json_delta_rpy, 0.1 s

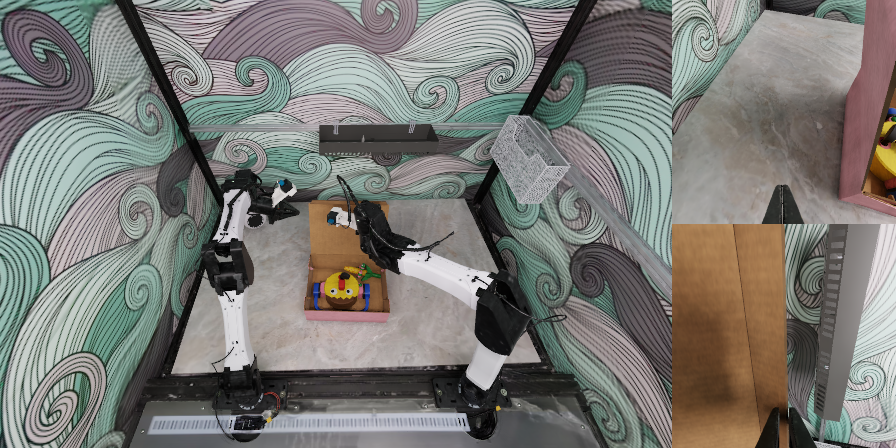R 454 -26 298, 98 -1 -21, 21 -3 98, 6. L 508 202 204, 19 -84 -51, -97 -25 5, 0. Camera -128 62 890, 65 0 -76, -1 -100 -1

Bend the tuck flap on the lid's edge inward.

{"right": {"position": {"x": 1.2, "y": -1.1, "z": -0.9}, "rotation": {"roll": 0.0, "pitch": -2.9, "yaw": 0.1}, "grip": 0.00}}
